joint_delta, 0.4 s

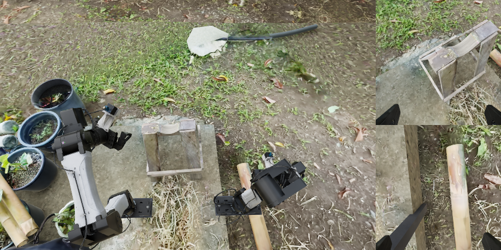R joints -63 87 30 -32 -19 -61, 139 -400 489, 30 12 -95, -1 -99 -13, 95. L joints 20 64 80 -75 33 42, 252 242 807, 58 -37 -73, -52 -85 1, 94. Camera -104 -20 1483, 48 -1 -88, -2 -100 0

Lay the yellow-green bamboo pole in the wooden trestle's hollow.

R326895522820490255500 L516497507486530492501
